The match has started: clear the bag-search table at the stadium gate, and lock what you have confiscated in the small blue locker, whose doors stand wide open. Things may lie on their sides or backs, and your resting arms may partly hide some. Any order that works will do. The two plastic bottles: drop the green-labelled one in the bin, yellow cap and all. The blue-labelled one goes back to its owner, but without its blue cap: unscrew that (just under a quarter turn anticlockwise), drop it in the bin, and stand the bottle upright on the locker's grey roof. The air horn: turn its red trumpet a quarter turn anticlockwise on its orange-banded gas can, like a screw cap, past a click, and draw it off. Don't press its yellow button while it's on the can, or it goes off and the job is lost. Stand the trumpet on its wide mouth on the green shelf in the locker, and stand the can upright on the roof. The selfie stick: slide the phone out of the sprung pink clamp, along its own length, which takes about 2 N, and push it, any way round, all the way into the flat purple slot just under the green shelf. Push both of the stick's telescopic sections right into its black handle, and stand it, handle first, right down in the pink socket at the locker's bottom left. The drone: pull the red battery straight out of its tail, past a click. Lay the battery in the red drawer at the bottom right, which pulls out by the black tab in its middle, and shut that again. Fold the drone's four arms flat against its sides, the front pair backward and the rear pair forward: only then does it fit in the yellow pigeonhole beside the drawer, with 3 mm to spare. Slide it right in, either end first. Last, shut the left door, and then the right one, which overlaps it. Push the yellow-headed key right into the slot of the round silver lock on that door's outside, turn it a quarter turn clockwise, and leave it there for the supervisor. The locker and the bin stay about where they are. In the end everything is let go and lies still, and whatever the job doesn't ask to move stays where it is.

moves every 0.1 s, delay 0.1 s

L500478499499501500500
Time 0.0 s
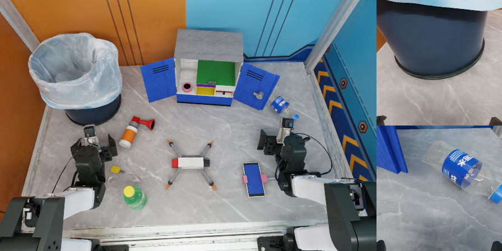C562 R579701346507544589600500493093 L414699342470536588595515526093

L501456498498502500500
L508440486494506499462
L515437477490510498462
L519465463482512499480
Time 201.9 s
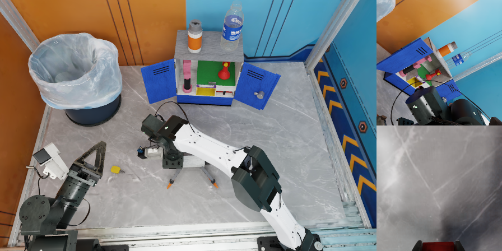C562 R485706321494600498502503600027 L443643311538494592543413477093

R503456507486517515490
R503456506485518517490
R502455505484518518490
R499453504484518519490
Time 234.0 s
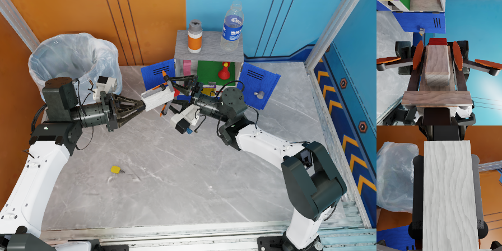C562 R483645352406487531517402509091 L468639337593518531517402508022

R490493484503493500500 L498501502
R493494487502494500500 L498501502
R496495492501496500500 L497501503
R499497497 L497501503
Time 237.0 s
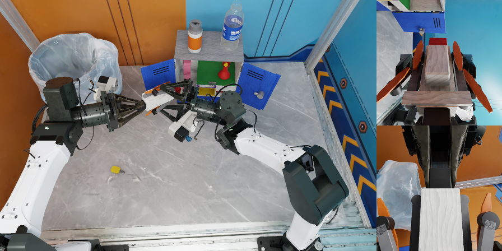C562 R480642344403485521517402507083 L468639337593518531517402507022

R499500500500500500475
R499502500499500499492
R499502500499500499492
R499502500499500499492
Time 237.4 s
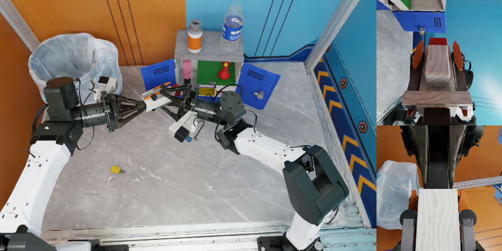C562 R480642344403485521517402507057 L468640337593518531517402508022

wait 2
R500502500499500499522
R500501500499500499522
R500502501500500500516
R499504501
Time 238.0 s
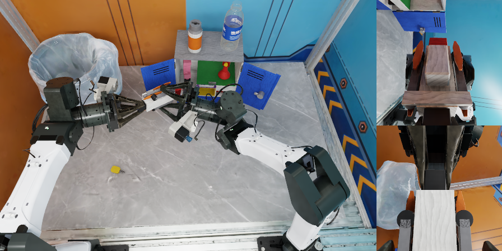C562 R480641344403485521517402507078 L468640337593518531517402508022

R499505502
R499505502
R509507508
R516508512499501499500
R518508514
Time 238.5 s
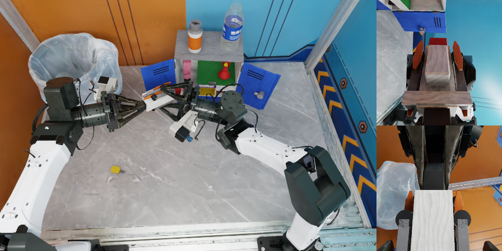C562 R481641344403485521517402506078 L468640337593518531517402508022

R517510513499499499500
R513510510499496499500
R511511509499494500500
R507511508498495500500
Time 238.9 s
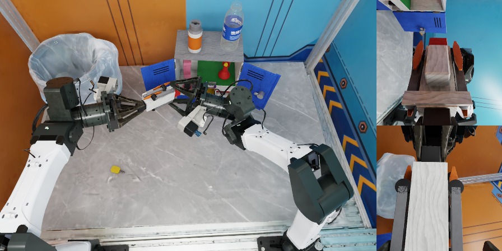C562 R487642348403485521516401505078 L468640337593518531517402508022

R504509508499491500500
R501504507501487501500
R501502508502485501500
R502506508501483501500
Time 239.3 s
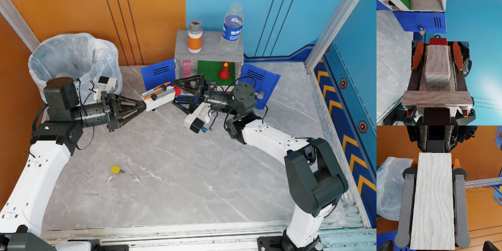C562 R489643351402485514516401506078 L468640337593518531517402508022

R501507506501481500500
R501507505501483500500
R501508502499488499500
R501507499498493499500
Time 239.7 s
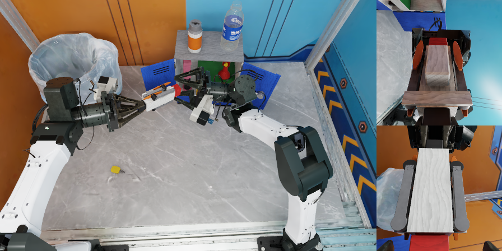C562 R489643354401483498517402505078 L468640337593518531517402508022

R500506500498496499500
R499507503498498499500
R499507505497499499500
R499508506497499499500
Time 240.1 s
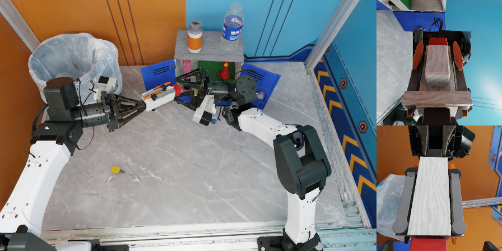C562 R489642352402483493516401504078 L468640337593518531517402508022

R500508506497500499500
R500508505
R501505503
R500502501
